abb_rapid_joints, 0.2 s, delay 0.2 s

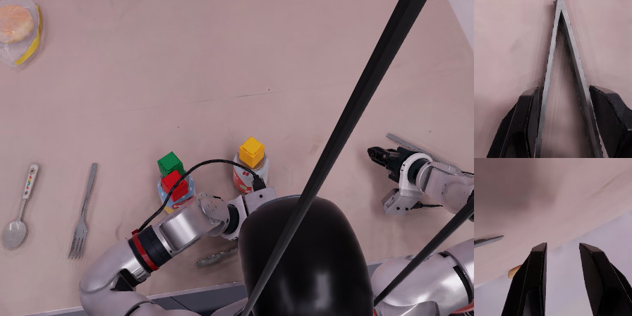R joints -76 -96 111 -6 -52 5 -12, 320 -269 57, 76 26 -59, 4 90 44, 26. L joints -50 41 -52 -21 -34 52 -33, 228 -32 20, 2 -68 -74, -100 -5 1, 41. Camera -105 94 906, 48 -10 -87, -20 -98 0
T_ROB_R: MoveAbsJ [-75.8,-95.9,111.1,-6.0,-52.5,5.2,-12.0], vmax, fine, tool0;
T_ROB_R: g_MoveTo 26.2;
T_ROB_L: MoveAbsJ [-50.1,40.7,-52.2,-21.2,-33.9,52.2,-32.5], vmax, fine, tool0;
T_ROB_L: g_MoveTo 40.8;

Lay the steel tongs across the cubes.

T_ROB_R: MoveAbsJ [-75.3,-94.6,113.6,13.9,-70.3,-0.5,-28.6], vmax, fine, tool0;
T_ROB_R: g_MoveTo 26.3;
T_ROB_L: MoveAbsJ [-53.0,41.9,-47.7,-25.9,-38.7,59.2,-32.6], vmax, fine, tool0;
T_ROB_L: g_MoveTo 14.8;
